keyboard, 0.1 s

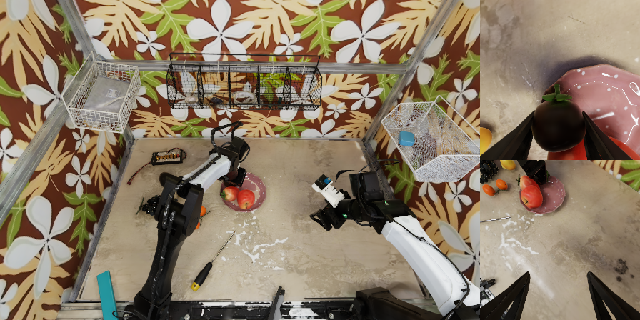R 272 716 376, -41 81 43, 73 1 68, 83. L -23 836 572, 3 95 31, 95 6 -29, 64. Camera 885, 1 78 63, 100 -1 0

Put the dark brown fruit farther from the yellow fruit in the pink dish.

L> z12
